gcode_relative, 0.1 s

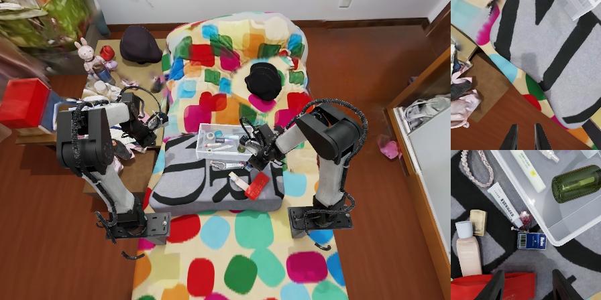R 265 -120 87, 22 28 -93, 77 -64 -1, 47. L 326 300 174, 12 -16 -98, -77 -64 1, 17. Camera -174 21 996, 48 -2 -88, -4 -100 0

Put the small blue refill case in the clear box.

T1 G91 G1 X0.6 Y1.2 Z-7.0 A0.0 B-0.3 C0.0 S46.9
T2 G91 G1 X0.0 Y0.0 Z0.0 A0.0 B0.0 C0.0 S16.4
